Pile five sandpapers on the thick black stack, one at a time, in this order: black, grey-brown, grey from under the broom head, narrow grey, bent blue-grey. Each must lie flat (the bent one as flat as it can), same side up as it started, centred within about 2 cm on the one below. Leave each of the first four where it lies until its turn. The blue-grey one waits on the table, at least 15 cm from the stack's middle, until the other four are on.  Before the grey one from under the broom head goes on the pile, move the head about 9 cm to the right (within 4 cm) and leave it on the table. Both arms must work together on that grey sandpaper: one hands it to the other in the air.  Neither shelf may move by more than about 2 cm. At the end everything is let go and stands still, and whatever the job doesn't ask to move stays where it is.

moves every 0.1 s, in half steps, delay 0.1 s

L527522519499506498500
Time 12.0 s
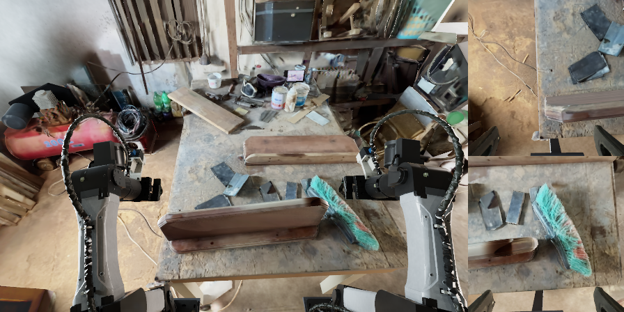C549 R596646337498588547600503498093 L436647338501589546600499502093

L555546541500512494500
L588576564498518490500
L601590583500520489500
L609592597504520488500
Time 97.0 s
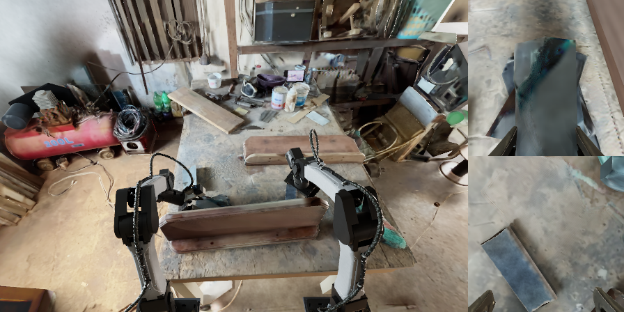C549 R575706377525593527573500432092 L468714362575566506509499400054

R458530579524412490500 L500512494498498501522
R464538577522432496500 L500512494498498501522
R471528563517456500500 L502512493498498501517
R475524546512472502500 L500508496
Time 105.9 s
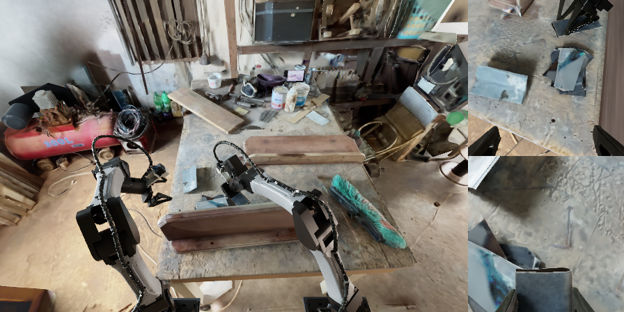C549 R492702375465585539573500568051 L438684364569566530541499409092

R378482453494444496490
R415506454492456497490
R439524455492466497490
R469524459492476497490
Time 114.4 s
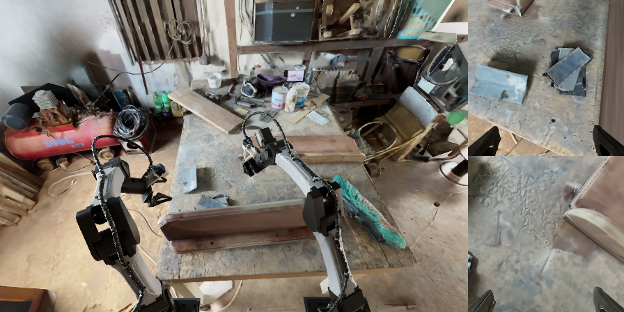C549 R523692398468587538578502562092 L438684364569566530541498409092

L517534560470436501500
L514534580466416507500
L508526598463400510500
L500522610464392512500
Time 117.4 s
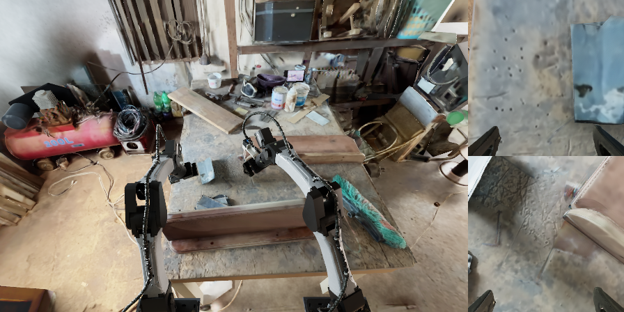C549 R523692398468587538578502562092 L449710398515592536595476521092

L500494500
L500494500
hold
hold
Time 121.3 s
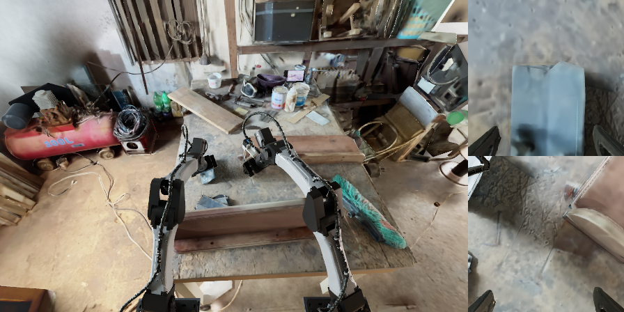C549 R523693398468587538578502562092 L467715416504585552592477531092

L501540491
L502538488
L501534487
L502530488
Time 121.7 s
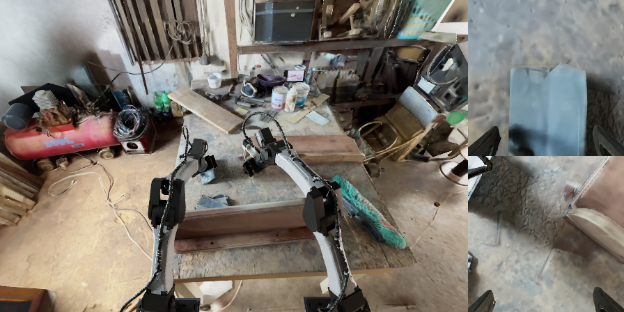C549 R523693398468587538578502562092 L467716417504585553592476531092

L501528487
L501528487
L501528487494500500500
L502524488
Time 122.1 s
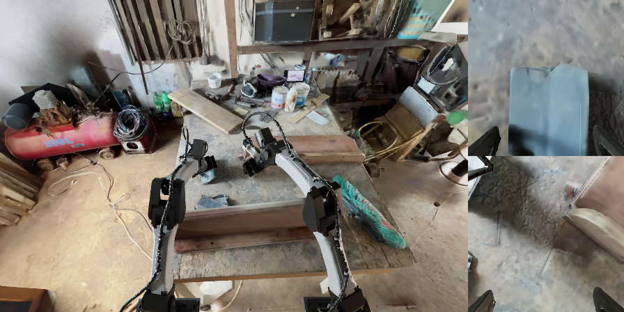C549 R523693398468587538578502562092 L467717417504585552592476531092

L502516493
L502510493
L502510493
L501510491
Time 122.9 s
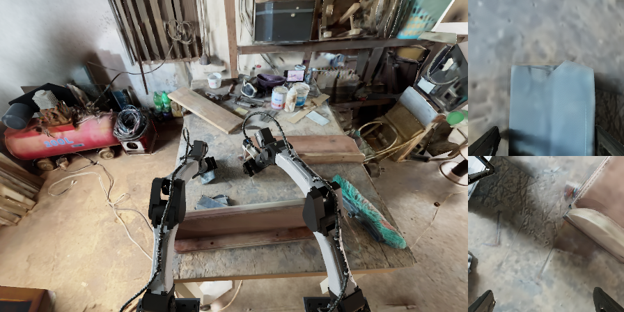C549 R523693398468587538578502562092 L466718416503585552592477531090

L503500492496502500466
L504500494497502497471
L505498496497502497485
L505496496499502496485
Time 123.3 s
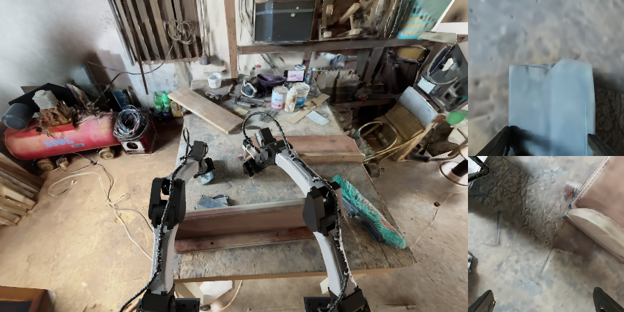C549 R523693398468587538578502562092 L466719416503586552592478532070

L505496496499502498485
L504466500504502499490
L504436505509502496490
L504404509516502496490
L504374511522502496490
L512372487522524496490
L520378464523546498490
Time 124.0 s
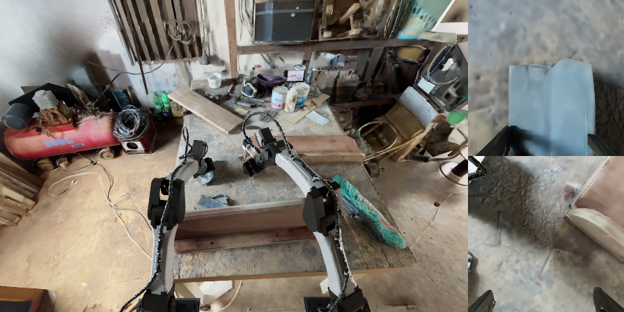C549 R523693398468587538578502562092 L467716414505586551592477531070

L530396428519576499490
L535406415519596499490
L540412405521610498490
L544412399521616498490
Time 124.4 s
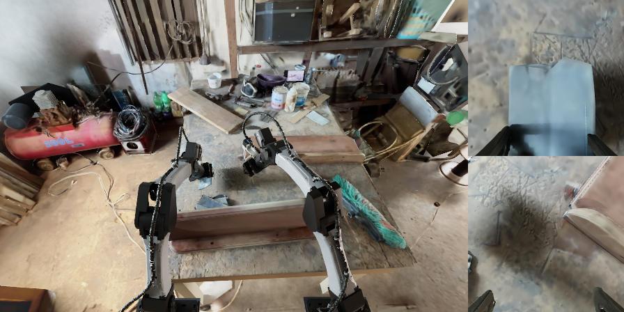C549 R523693398468587538578502562092 L470709399522587544597475500070

L549416390518622497490
L550422381516624498490
L550430371514624497490
L547434363512624497490
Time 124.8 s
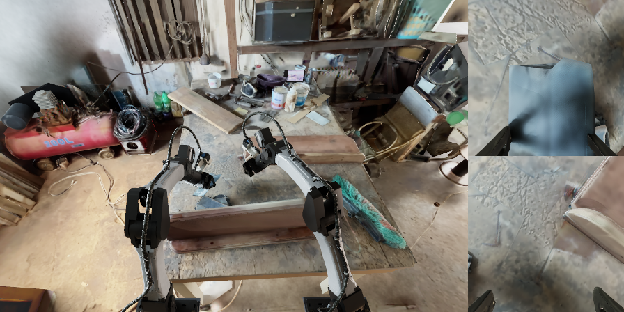C549 R523693398468587538578502562092 L475704382544586525582473449070

L539452381513608495490
L533468403514592492490
L527466442516562492490
L520466469514538492490
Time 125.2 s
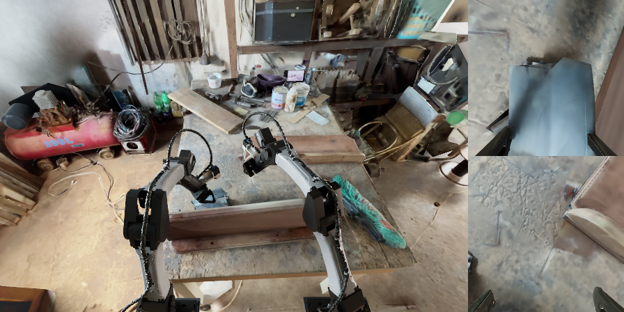C549 R523693398468587538578502562092 L478703365551586500548472417070

L514464486512520491490
L511464496512512491490
L511464500512508491490
L511464500512506491490
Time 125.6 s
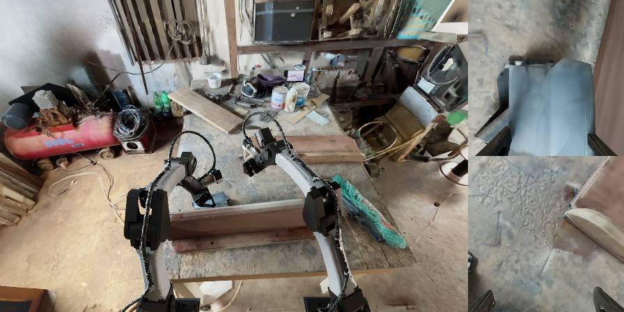C549 R523693398468587538578502562092 L479703362551586496539472412070

L509466501510504494490
L507472502507502495490
L504486500
hold
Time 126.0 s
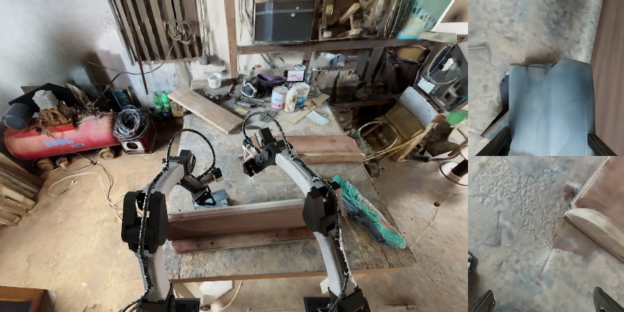C549 R523693398468587538578502562092 L480699362554584498536475410070

hold
L500500504
L500500504
L500500504
L500502504
L501502504
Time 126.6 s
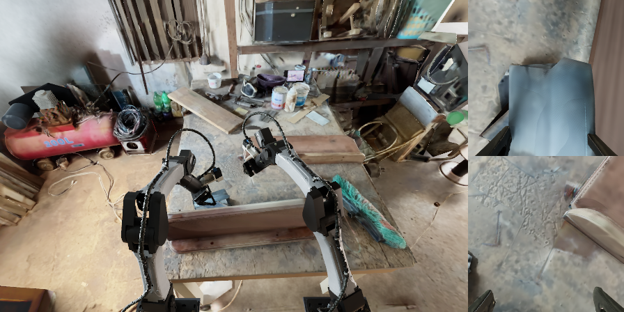C549 R523693398468587538578502562092 L480698362554584498536475410070

L501504502
L499504503
L498506501
L498504501
L498504501
L498504501
L498504501
L498504501
L498504501
L498504501
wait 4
L501512502
L501522502
L500534500
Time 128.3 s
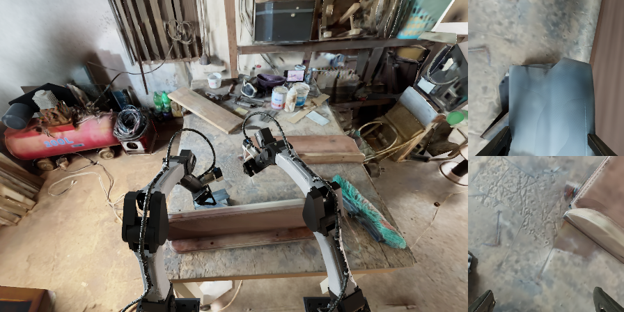C549 R523693398468587538578502562092 L481699362554584498536475410070

L499542496
L498546494
L499546496
L499540498
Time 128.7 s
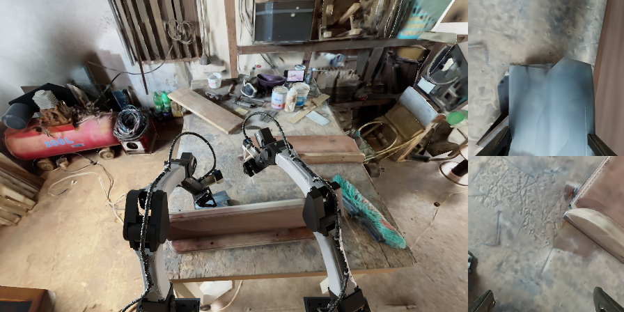C549 R523693398468587538578502562092 L481704362554584498536475410070

L500536496
L499526496
L498520494
L498514494
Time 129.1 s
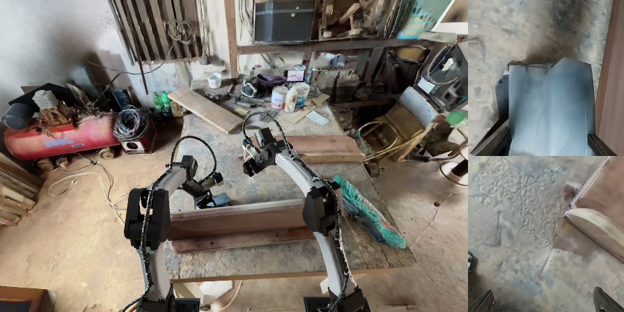C549 R523693398468587538578502562092 L481708363554584499536476410070

L499514492
L499512492498500501522
L498512490498500501522
L499510492498500501517
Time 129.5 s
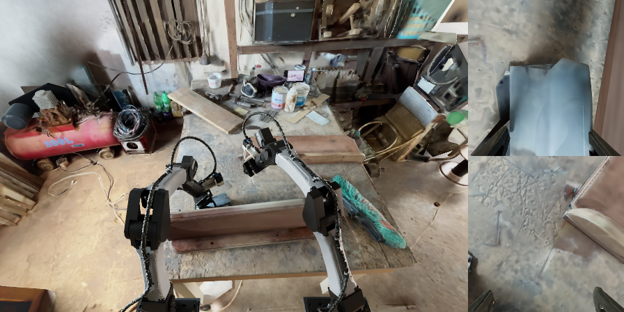C549 R523693398468587538578502562092 L481708363554584499536476410082

L500504496
hold
hold
L500470500
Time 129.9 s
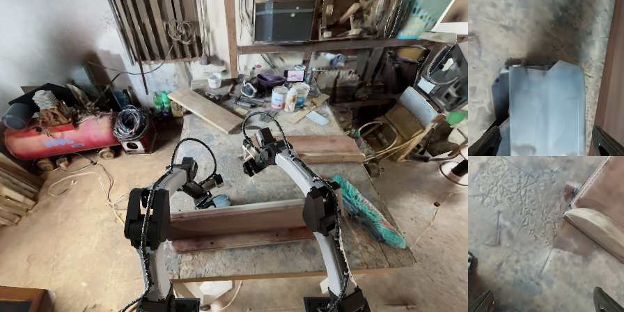C549 R523693398468587538578502562092 L481710362554584499536475410090

L500442500
L500410500
L499388503
L477378490
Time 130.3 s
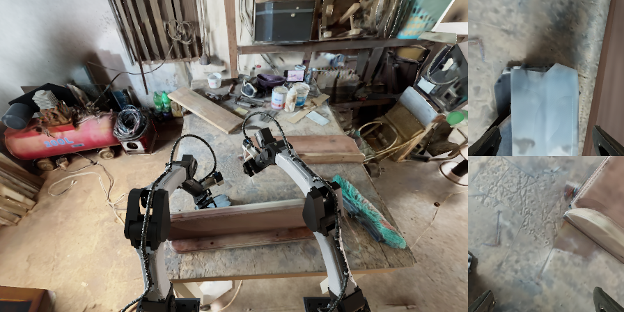C549 R523693398468587538578502562092 L481705363554584498536474410090

L453376473
L433378460
L422378455
L448410460
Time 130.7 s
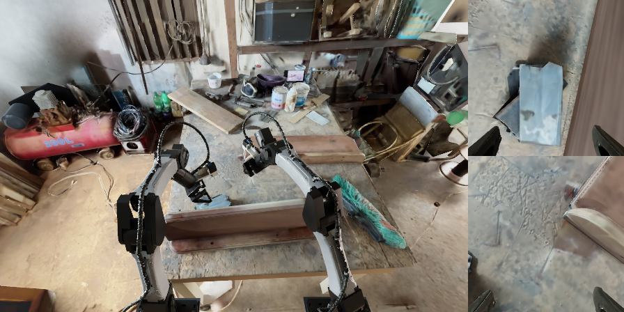C549 R523693398468587538578502562092 L474689362554584500538475411090

L476440466500506500500
L495468472498508501500
L502476482500506500500
L502476488504504500500
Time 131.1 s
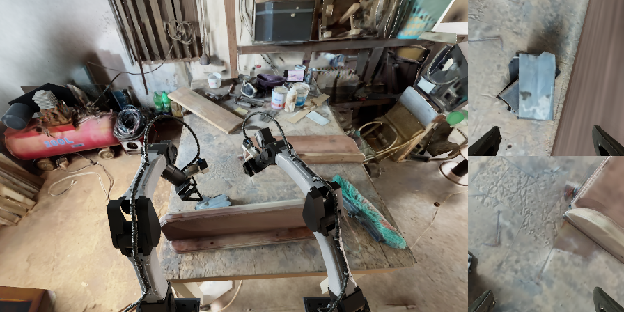C549 R523693398468587538578502562092 L469682359554584498538473411090

L502476493504504500500
L502478495506504500500
L501480497506502500500
L501488497
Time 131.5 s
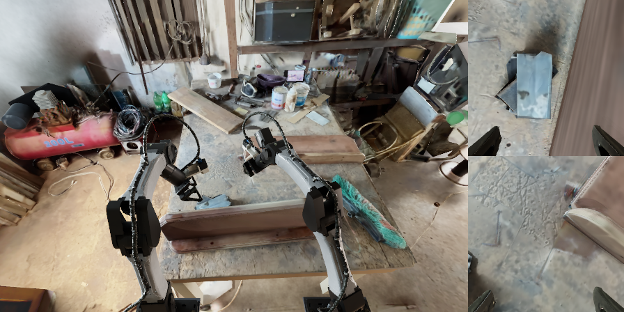C549 R523693398468587538578502562092 L469681358554584498537474411090

L502494499
hold
hold
L501504502
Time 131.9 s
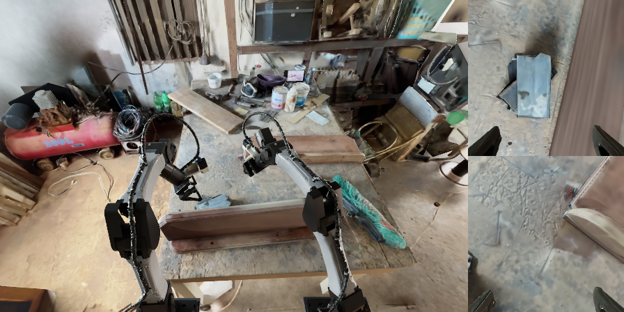C549 R523693398468587538578502562092 L469679358554584499536476410090

hold
hold
hold
hold
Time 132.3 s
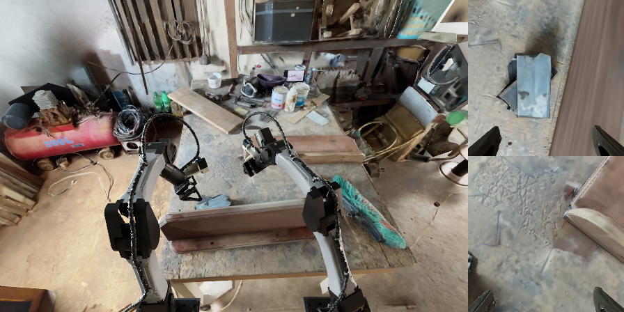C549 R523693398468587538578502562092 L469679358554584499536476410090

hold
hold
hold
hold
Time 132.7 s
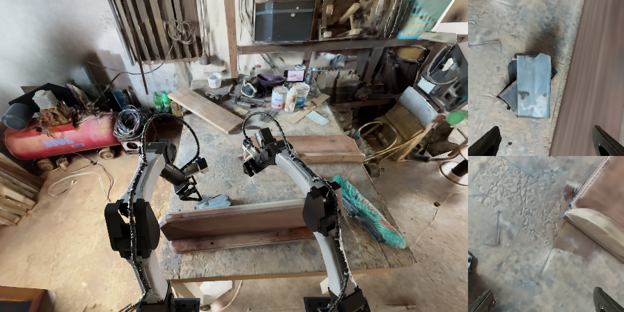C549 R523693398468587538578502562092 L469679358554584499536476410090

hold
hold
hold
hold
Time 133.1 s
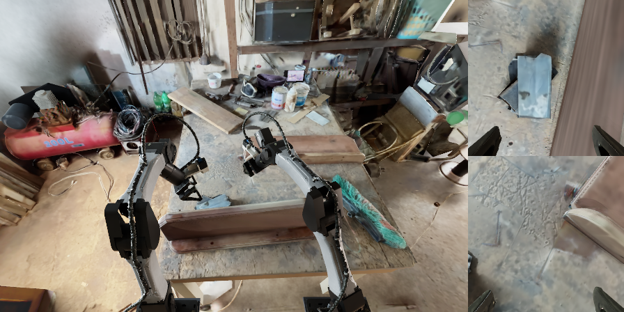C549 R523693398468587538578502562092 L469679358554584499536476410090

done
